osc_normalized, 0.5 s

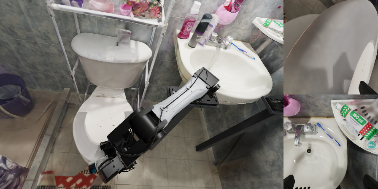R 276 -181 314, 47 -1 -88, -2 -100 0, 95. L -140 582 -342, 42 53 -73, 66 37 65, 77. Camera -314 519 449, 56 -14 -81, -1 -99 17

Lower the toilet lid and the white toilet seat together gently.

[0.000, 0.000, 0.000, 0.000, 0.000, 0.000, -1.00, -0.026, 0.011, -0.296, -0.115, -0.060, 0.019, -0.85]
